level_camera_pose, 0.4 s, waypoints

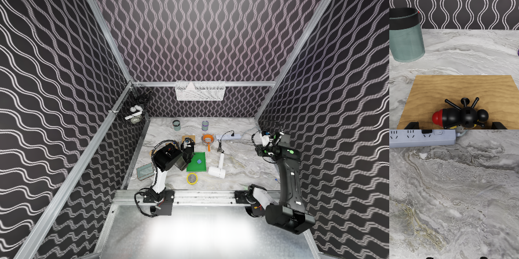R 411 660 364, 1 82 57, 100 -1 0, 36. L -67 826 524, -5 22 98, 100 1 5, 58. Camera 887, -1 78 63, 100 1 0
R603665341501582557600499500036 L483706381495522598600501505058

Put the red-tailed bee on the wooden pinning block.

L484706384497521598600500503059
